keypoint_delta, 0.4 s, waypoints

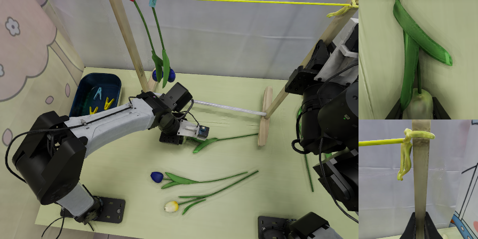R 252 318 263, 26 2 96, 96 -4 -26, 12. L -22 693 207, 30 95 -7, -24 1 -97, 38. Camera 718, -4 93 37, 100 4 0

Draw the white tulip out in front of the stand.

R500500500512499497489500503 L438496478483500490502502474
